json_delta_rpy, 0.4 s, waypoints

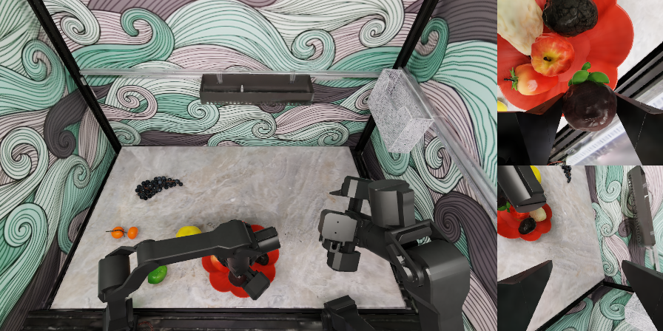R 164 -242 381, 70 29 -65, 71 -19 68, 86. L 119 -30 110, 0 0 -100, -73 -68 0, 55. Camera -128 -56 894, 65 0 -76, -1 -100 0

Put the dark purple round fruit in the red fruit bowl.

{"right": {"position": {"x": -0.1, "y": 0.5, "z": 0.6}, "rotation": {"roll": 0.0, "pitch": -0.1, "yaw": 0.1}, "grip": 0.99}, "left": {"position": {"x": -0.2, "y": -0.4, "z": -21.5}, "rotation": {"roll": 0.0, "pitch": 0.1, "yaw": -0.7}, "grip": 0.16}}
